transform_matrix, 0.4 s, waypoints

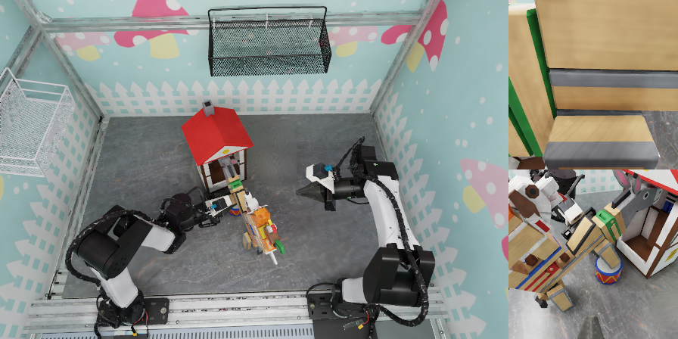R 263 -180 237, 12 91 -40, 99 -14 -1, 0. L 309 13 107, 47 -87 -16, -83 -37 -41, 30. Camera -105 -27 986, 51 -3 -86, -3 -100 2
right matrix: 0.062 0.991 0.122 0.263 0.399 -0.136 0.907 -0.180 0.915 -0.008 -0.404 0.237; gripper: 0.000
left matrix: -0.297 -0.831 0.471 0.309 -0.329 -0.374 -0.867 0.013 0.896 -0.412 -0.162 0.107; gripper: 0.030

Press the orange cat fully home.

right matrix: 0.057 0.991 0.119 0.263 0.398 -0.132 0.908 -0.180 0.915 -0.005 -0.403 0.238
left matrix: -0.292 -0.847 0.444 0.316 -0.316 -0.353 -0.881 0.011 0.903 -0.398 -0.164 0.103; gripper: 0.000
